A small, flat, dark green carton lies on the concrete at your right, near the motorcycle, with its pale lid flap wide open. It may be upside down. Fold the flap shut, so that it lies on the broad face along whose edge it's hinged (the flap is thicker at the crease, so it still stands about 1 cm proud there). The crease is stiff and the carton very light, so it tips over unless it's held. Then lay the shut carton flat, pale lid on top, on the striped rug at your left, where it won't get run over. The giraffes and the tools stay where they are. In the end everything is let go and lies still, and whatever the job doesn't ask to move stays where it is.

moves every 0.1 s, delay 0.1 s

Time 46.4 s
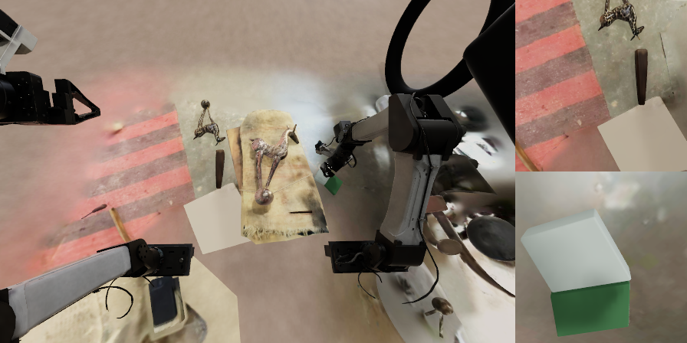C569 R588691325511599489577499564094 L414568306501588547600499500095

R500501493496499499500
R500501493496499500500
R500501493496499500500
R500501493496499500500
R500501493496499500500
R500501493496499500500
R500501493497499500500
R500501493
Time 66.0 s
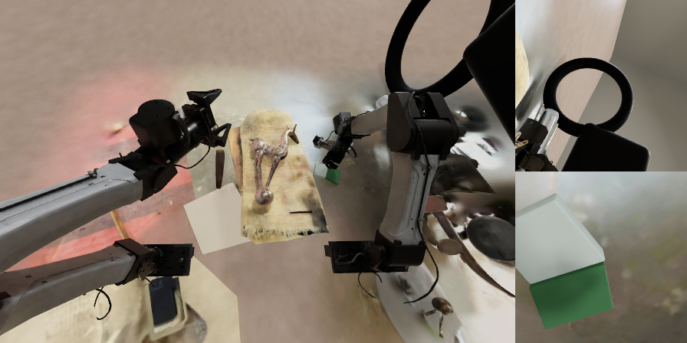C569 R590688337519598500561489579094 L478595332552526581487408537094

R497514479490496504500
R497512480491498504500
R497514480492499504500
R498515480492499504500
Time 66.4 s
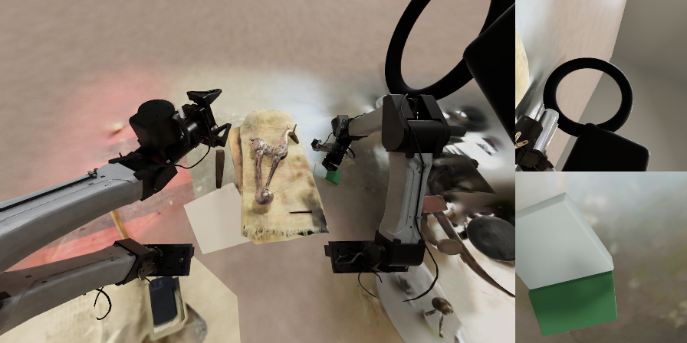C569 R590692336518598497556492583094 L478595332552526581487408537094

R498515480492499504500
R498515482493500504500
R498513483494500504500
R497509484494500504500
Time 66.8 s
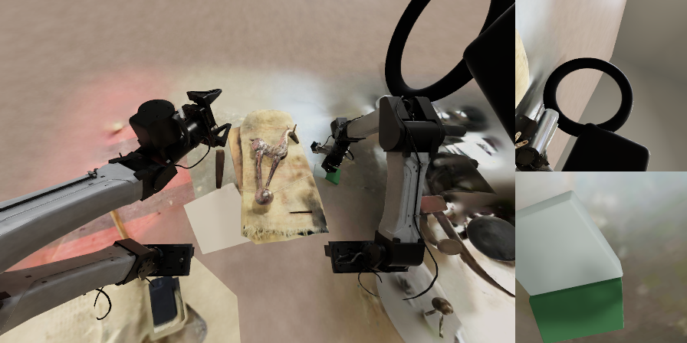C569 R591695334518598495555494583094 L478595332552526581487408537094

R497507484494500504500
R497506484494500504500
R496506484494500504500
R496506483494500504500
R497506483494500504500
R496506483493500504500
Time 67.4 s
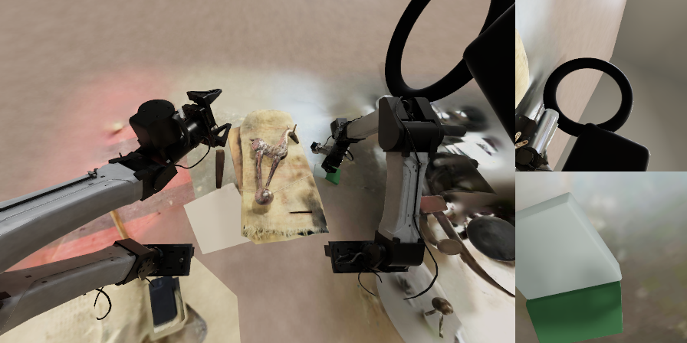C569 R591696335518598495555494583094 L478595332552526581487408537094

R496506482493500504500
R496506482493500504500
R496506481493500504500
R496505481493500504500
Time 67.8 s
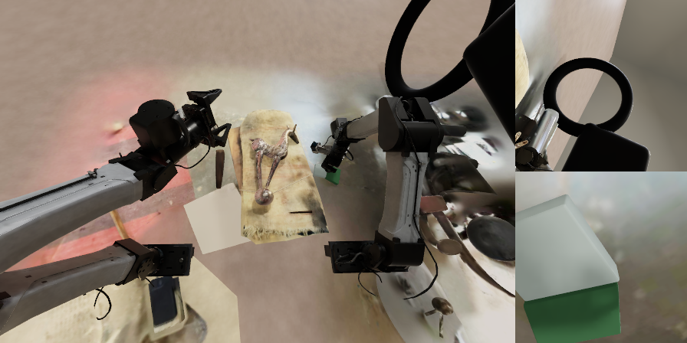C569 R591696335518598496555493583094 L478595332552526581487408537094

R496505481493500504500
R496506481493500504500
R496506481493500504500
R496505481493500504500
R496505481493500504500
R496506481493500504500
R496506481493501504500
R496505481493501504500
R496505481493501504500
R496506481493501504500
R497506481493501504500
R496506481493501504500
R496505481493501504500
R496505481493500504500
R497511480493499504500
R497515479493499504500
R497517479493498504500
R497515479493498504500
R498513481493498504500
R498513482494498504500
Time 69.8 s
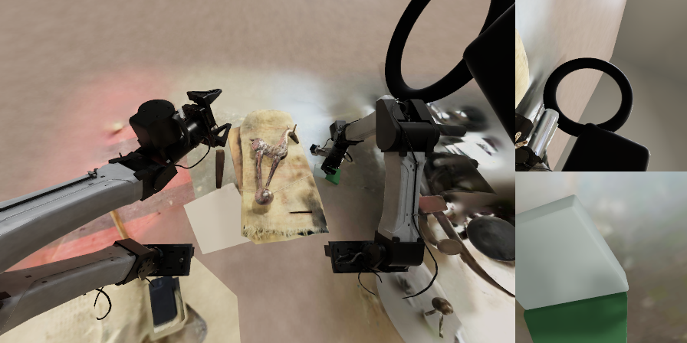C569 R591699334518598495553494584094 L478595332552526581487408537094

R498514481494498504500
R497515481494498503500
R497512481494499503500
R497510481494499503500
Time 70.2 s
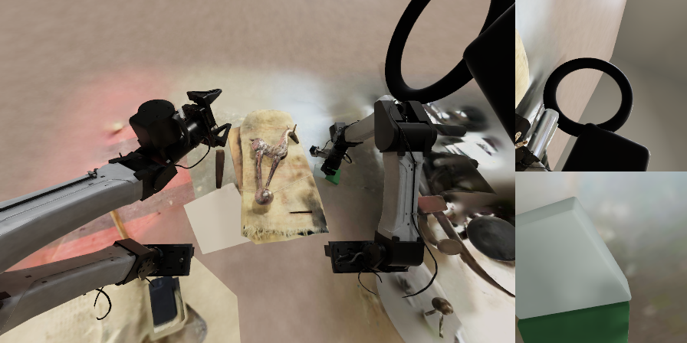C569 R591702334518598496552494585094 L478595332552526581487408537094

R497507482494500503500
R497506482493500503500
R497506480493500503500
R497506480493500503500
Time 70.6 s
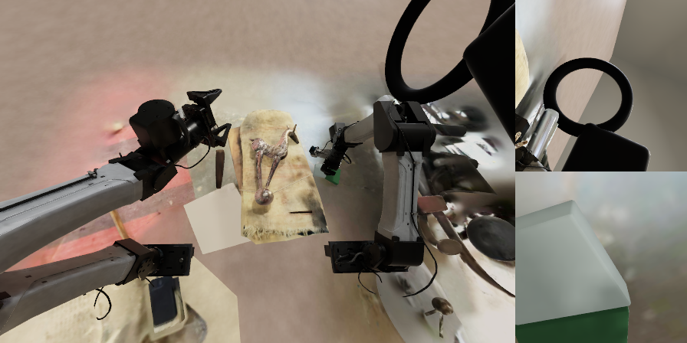C569 R591702334518598496552494585094 L478595332552526581487408537094

R497506480493500503500
R497506480493500503500
R497506480493500503500
R497505480493500503500
R497504482494500503500
R498502487495500502500
R498501492497500502500
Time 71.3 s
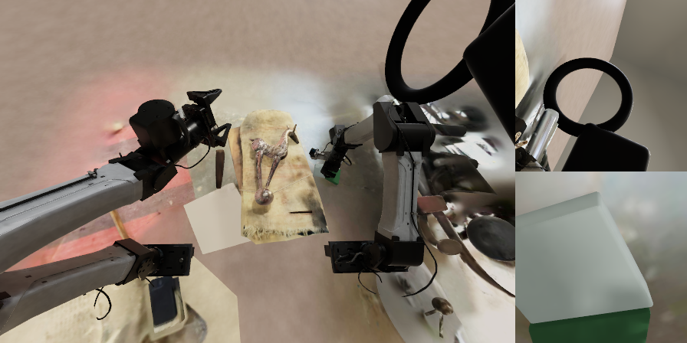C569 R591703331517598493552497586094 L478595332552526581487408537094

R498501494497500501500
R499501494
R499501494
R499500496
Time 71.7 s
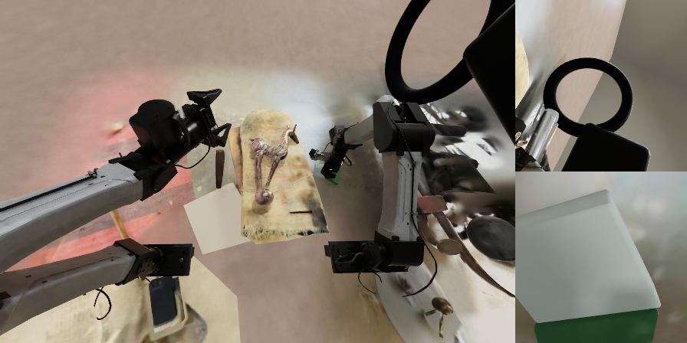C569 R591704330516598492552498586094 L478595332552526581487408537094

R499500496
R499500496
R499500497
R499500497
R499500497
R499500497
R499499497
R499499498
hold
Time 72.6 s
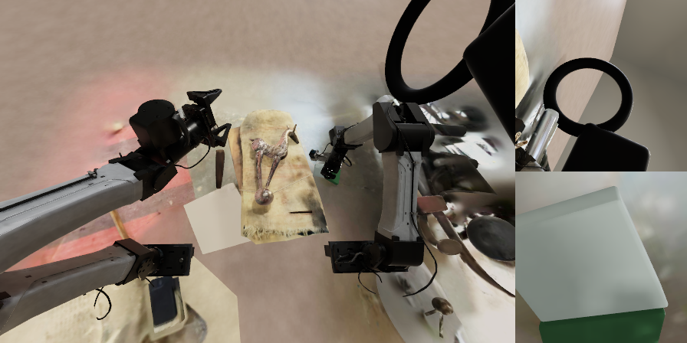C569 R591704329516598491552500586094 L478595332552526581487408537094

hold
hold
hold
hold
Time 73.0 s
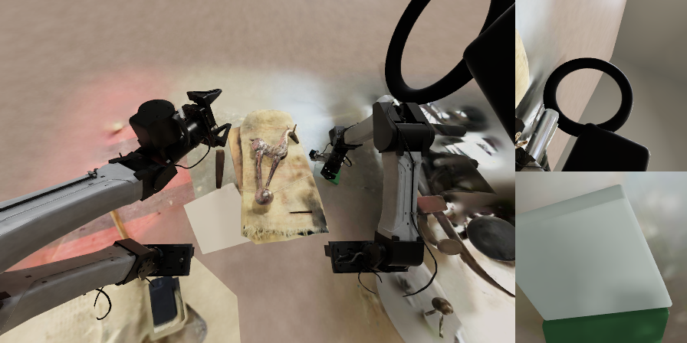C569 R591704329516598490552500586094 L478595332552526581487408537094

hold
R501504500
R502508500
R503512500
R503514499
R503510501
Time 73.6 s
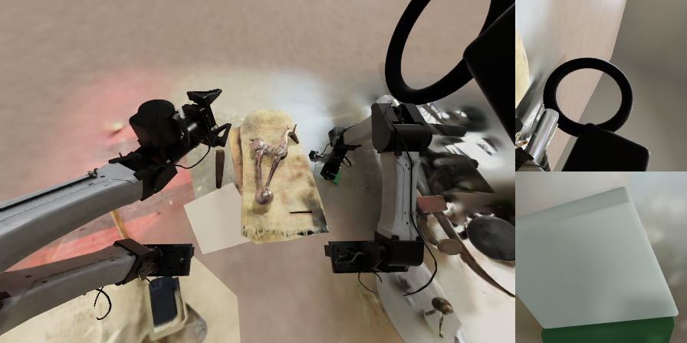C569 R591706328516598489552502586094 L478595332552526581487408537094

R502508503
R502508505
R502508506
R503510504
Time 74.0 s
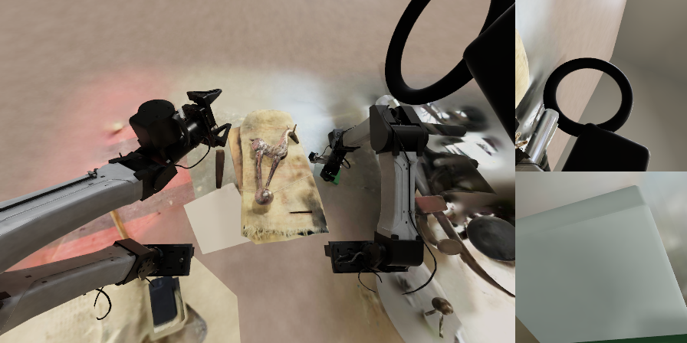C569 R591708328516598488552502585094 L478595332552526581487408537094

R503510503
R503509503
R502506504
R502503504
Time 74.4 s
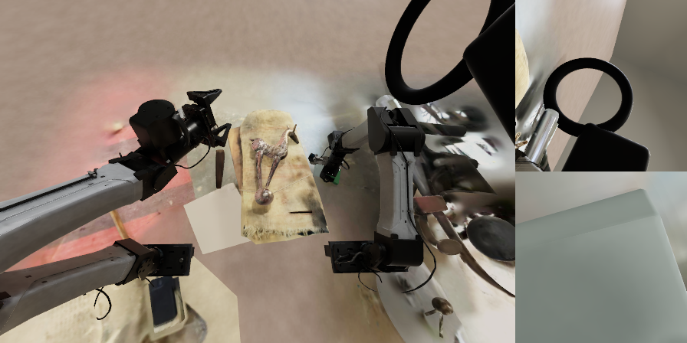C569 R592711327516598488552502585094 L478595332552526581487408537094

R501502505
R501502505
R501501505502500500495
R501501504502500500495
R501502503502500500490
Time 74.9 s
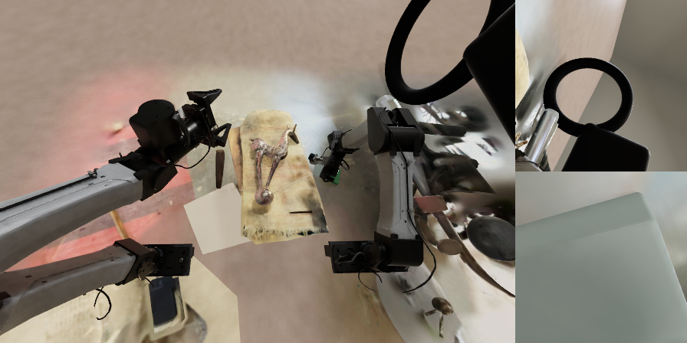C569 R592711328516598488552502585091 L478595332552526581487408537094

R501502502502500500490
R501502502502500500490
R501502502502500500490
R501502501501500500490
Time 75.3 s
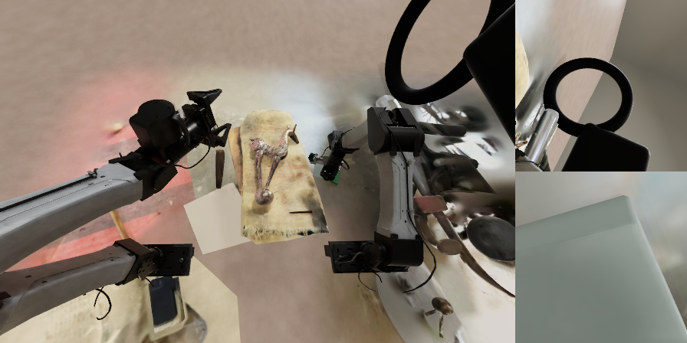C569 R592711328515598489552501585077 L478595332552526581487408537094

R501502500501500500490
R501502500501500500490
R501502500501500500495
R501502500501500500495
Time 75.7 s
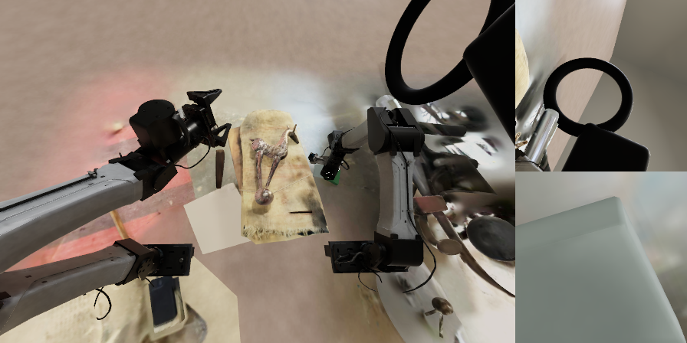C569 R592711328515598489552501585073 L478595332552526581487408537094

R501502500501500500495
R501502500501500500505
hold
R501502500
R501502500
R501502500
R501502500
R501502500
R501492500
R501482500
R500463500502501500500
R499445502503502499500
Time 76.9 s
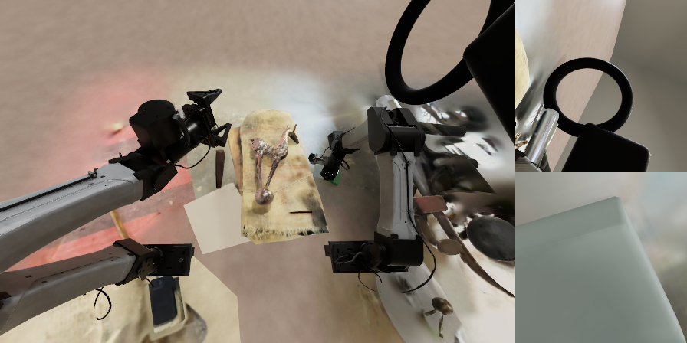C569 R592710327515598488552502586073 L478595332552526581487408537094

R498431511509509498500
R497428517515515496500
R496433513517521496500
R495441509518523496500
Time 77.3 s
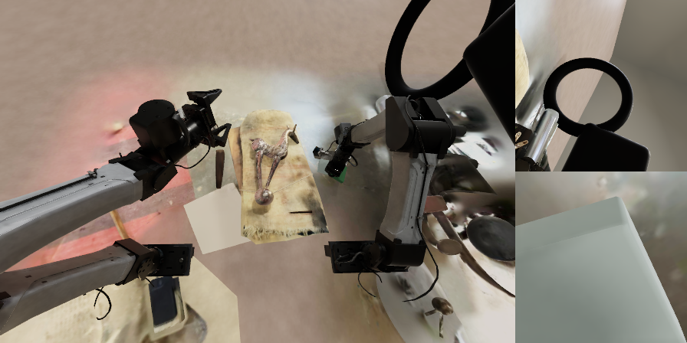C569 R592692327515599493558497581073 L478595332552526581487408537094

R493445510519524496500
R494445512521525496500
R494442515522526497500
R495441516523526498505
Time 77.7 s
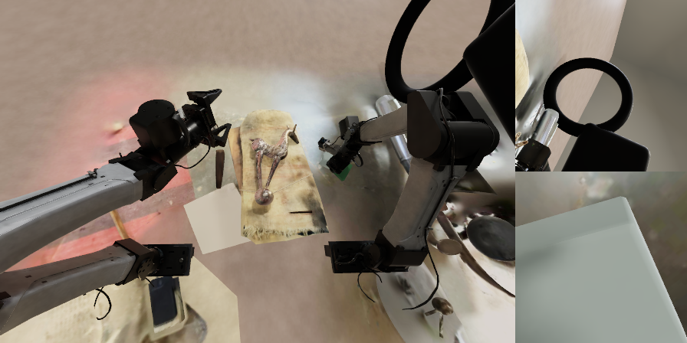C569 R589677326516599502574486566071 L478595332552526581487408537094

R495441516523526499500
R494442514523526500500
R493442511522526501500
R492442509522526502500
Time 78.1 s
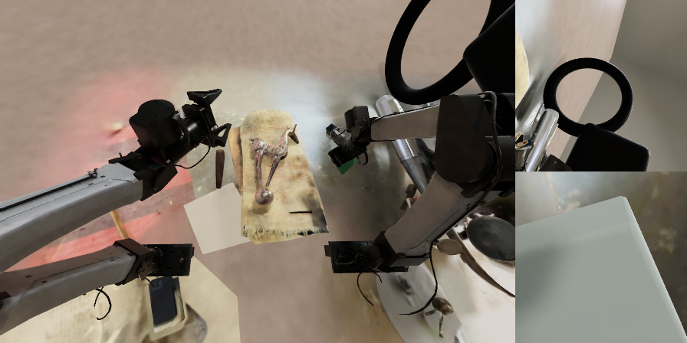C569 R586661328517597517587477544071 L478595332552526581487408537094

R492442508522526503500
R492443508522526504500
R491443507522525506500
R490443507522525507500
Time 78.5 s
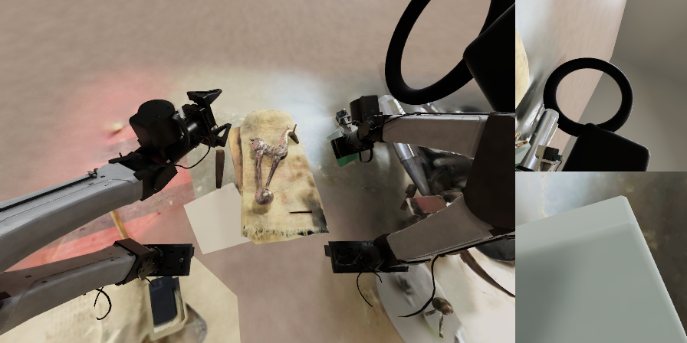C569 R582645330518594530595476520071 L478595332552526581487408537094

R488443506522524508500
R487443507522524510500
R486443508522523511500
R485442510522523513500
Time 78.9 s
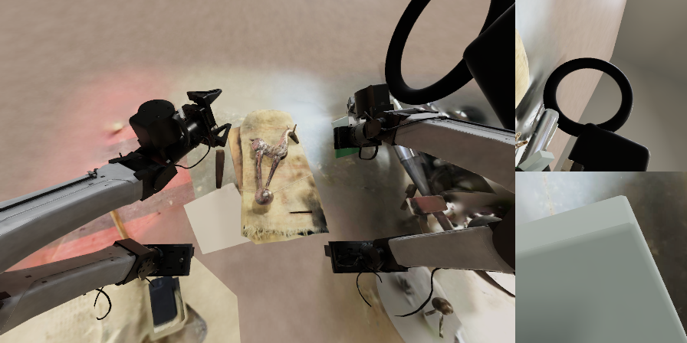C569 R577630330516589542599484497071 L478595332552526581487408537094

R481439513523522514500
R478436516525521515500
R474437517525520517500
R472439516525519519500
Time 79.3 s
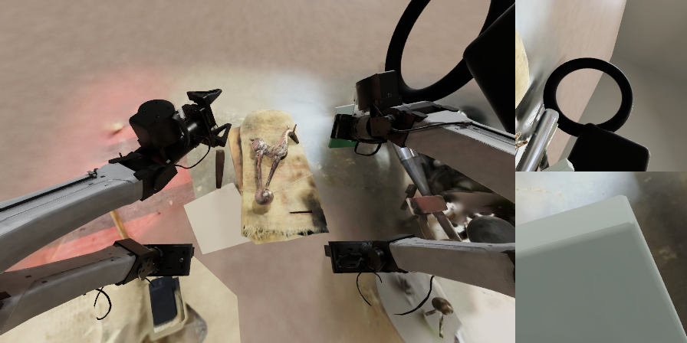C569 R571619330513585551598497481071 L478595332552526581487408537094

R468442517524518521500
R465444518524517522500
R462448519523516523500
R461452520523515524500
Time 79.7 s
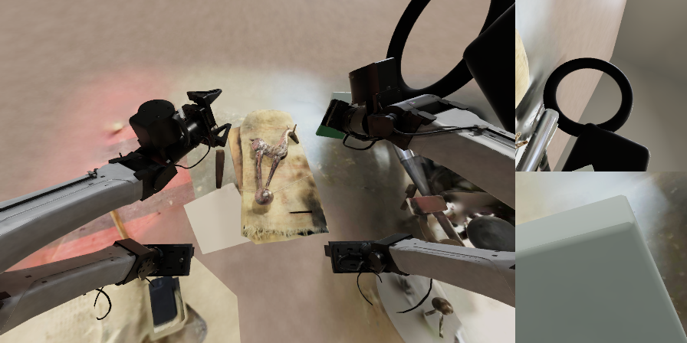C569 R558607332504579561593519469071 L478595332552526581487408537094

R471457520521513520500
R470459522521513522500
R466460523522513523500
R470463522520511520500
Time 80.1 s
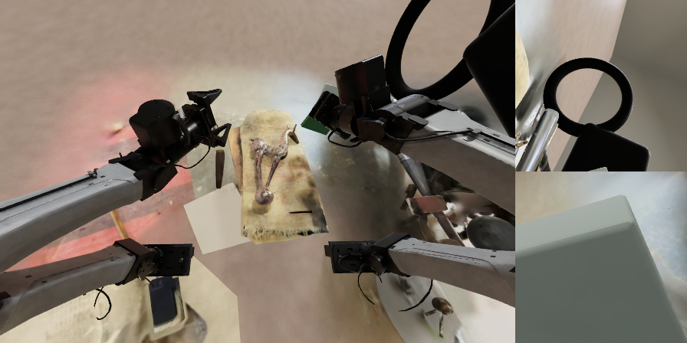C569 R547602334497573568585538463071 L478595332552526581487408537094

R465466523519511522500
R464469524519511525500
R470469522518510521500
R465470521518510524500
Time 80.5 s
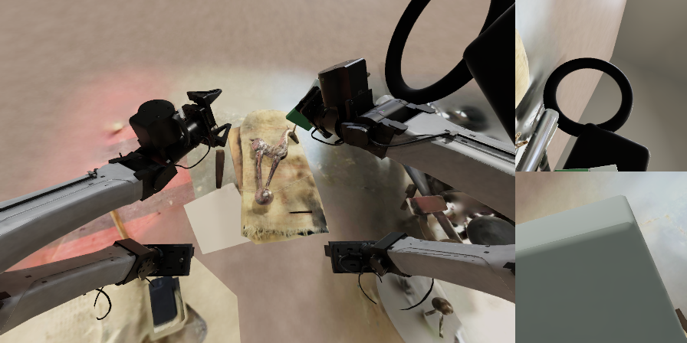C569 R536601336489567573575554461071 L478595332552526581487408537094

R463471521517511526500
R470473519516509522500
R467475519515509525500
R465474520516510528500
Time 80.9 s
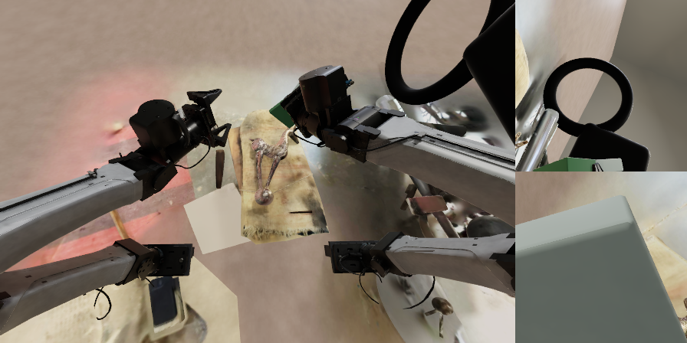C569 R526601338482561577562568461071 L478595332552526581487408537094

R471475517514509523500
R467478516514509525500
R467476517513509527500
R473475516513509524500
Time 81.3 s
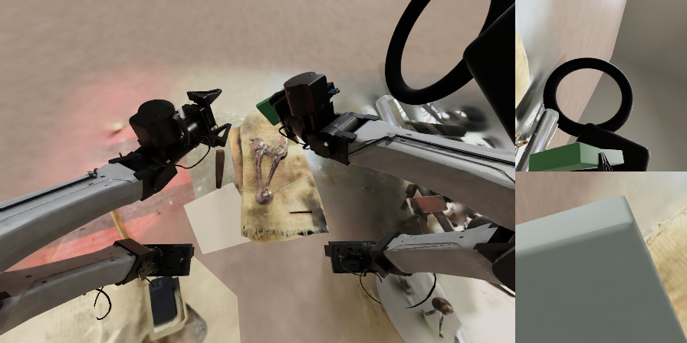C569 R516602340476555580547579460071 L478595332552526581487408537094

R473476515512508524500
R474472515513508523500
R474471515513507523500
R476471514512506520500
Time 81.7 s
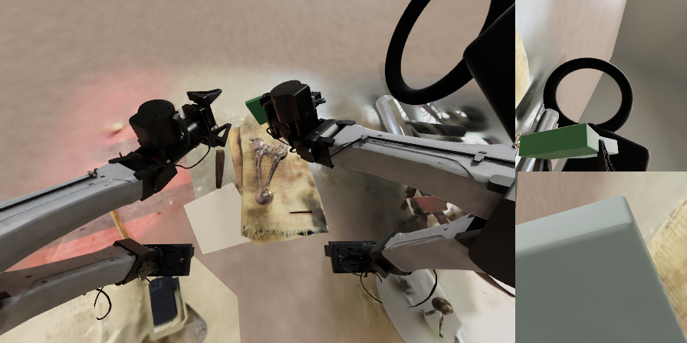C569 R508605342471550582533585459071 L478595332552526581487408537094

R480468513512506517500
R484466513511505515500
R485468512511504513500
R487471511510504511500
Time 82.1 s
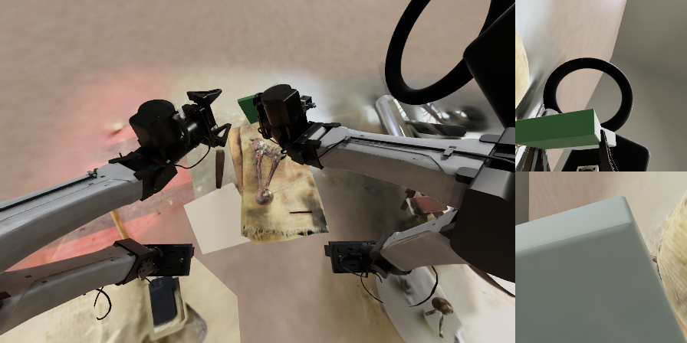C569 R503605343468546583524588460071 L478595332552526581487408537094

R487473510510504510500
R487474509509503510500
R488473509510503510500
R491472509510504509500
